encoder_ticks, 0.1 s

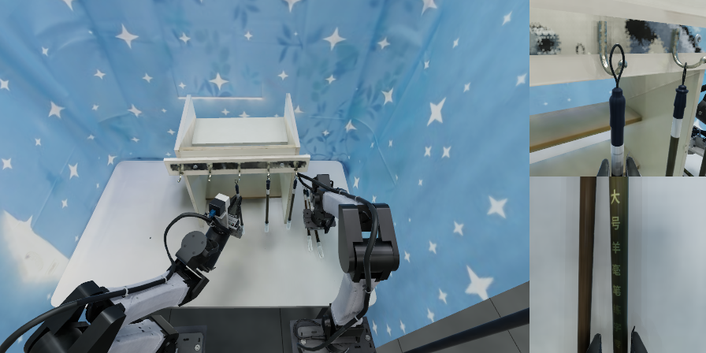R joints -1 103 60 -34 1 -1, 351 -234 15, 22 -1 -98, 1 -100 1, 18. L joints -39 71 19 61 -12 2, 310 25 250, 88 -45 15, -45 -89 0, 10. Camera -120 -27 849, 65 -4 -76, -5 -100 1
2040,3224,2726,1660,2055,2032,18,1605,2861,2262,2743,1917,2071,10

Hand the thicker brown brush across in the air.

2038,3226,2724,1669,2050,2031,17,1605,2872,2262,2751,1918,2072,0
